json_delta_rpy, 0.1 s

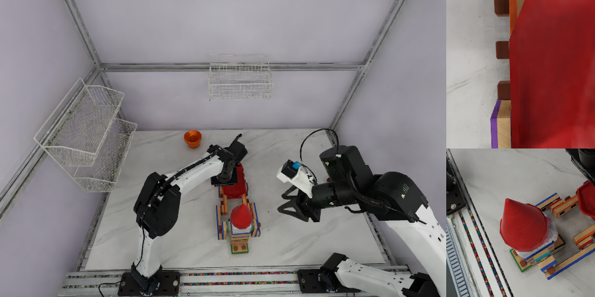R 135 -109 340, 19 68 -71, 88 -43 -18, 44. L 344 50 105, 25 2 -97, 6 -100 0, 30. Camera -127 62 878, 65 -1 -76, -2 -100 0

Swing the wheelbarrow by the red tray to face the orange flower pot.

{"left": {"position": {"x": 0.1, "y": 0.1, "z": 0.4}}}
